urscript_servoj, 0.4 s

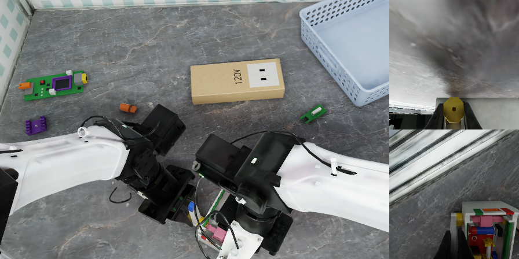R joints 59 102 69 -58 -15 -93, 125 -18 68, -23 12 -97, 48 88 -1, 8. L joints -34 98 48 -38 30 -95, 179 85 28, -25 -45 -86, 88 -47 -1, 23. Camera -1 5 713, 47 11 -88, 6 -99 -9
servoj([1.0324, 1.7801, 1.2027, -1.0088, -0.2564, -1.6216]) # right
rq_move(234) # right
servoj([-0.5899, 1.7049, 0.8398, -0.6627, 0.5321, -1.6538]) # left
rq_move(191) # left

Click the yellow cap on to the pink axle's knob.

rq_move(255) # right
servoj([-0.5849, 1.7144, 0.8294, -0.6599, 0.5180, -1.6413]) # left
rq_move(219) # left
